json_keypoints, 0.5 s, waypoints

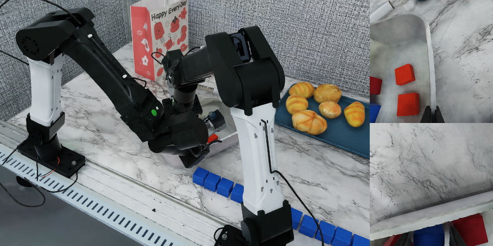R 275 54 44, 26 26 -93, 72 -69 1, 39. L 196 -69 62, 74 -24 -62, -50 -82 -27, 5. Camera -366 -326 658, 67 38 -64, 49 -87 0
{"right": {"points": [243.6, 22.7, 155.8, 253.2, 74.4, 44.0, 295.8, 33.3, 44.3]}, "left": {"points": [106.4, -39.6, 136.9, 189.3, -79.5, 58.7, 201.9, -58.5, 65.7]}}

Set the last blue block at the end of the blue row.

{"right": {"points": [239.9, 20.6, 143.9, 248.8, 70.0, 31.1, 290.5, 29.3, 31.6]}, "left": {"points": [106.3, -38.9, 136.5, 190.3, -78.0, 59.3, 201.4, -59.4, 65.2]}}
